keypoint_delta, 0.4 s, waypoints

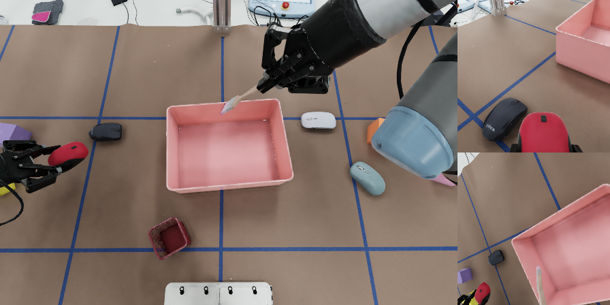R 65 332 245, -53 85 7, 78 51 -37, 6. L -414 566 193, 55 70 47, 65 0 -76, 56. Camera 684, 1 94 34, 100 -1 0

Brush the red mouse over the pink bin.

R499500500505504498496498502 L467495487474505520529504462
